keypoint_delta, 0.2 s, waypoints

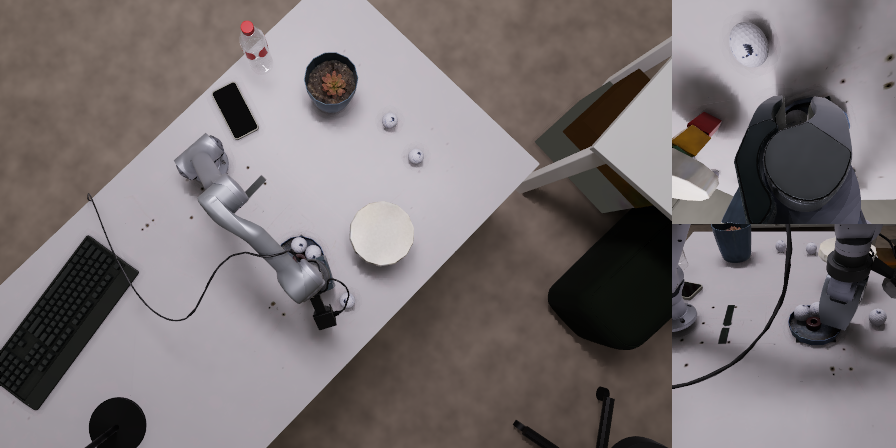R -49 1291 -41, 11 99 4, -94 12 -31, 42. Camera 1324, 0 100 7, 100 0 0

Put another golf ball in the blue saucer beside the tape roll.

R501501500511499505488501497
